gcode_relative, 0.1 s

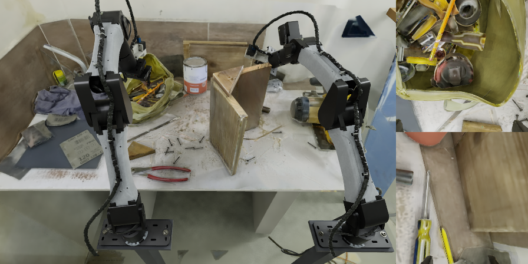R 612 -105 152, 53 50 -68, 85 -25 47, 44. L 459 351 201, 24 -7 -97, -27 -96 0, 86. Camera -215 119 724, 64 2 -77, 1 -100 -1

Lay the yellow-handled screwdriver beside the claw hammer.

M2
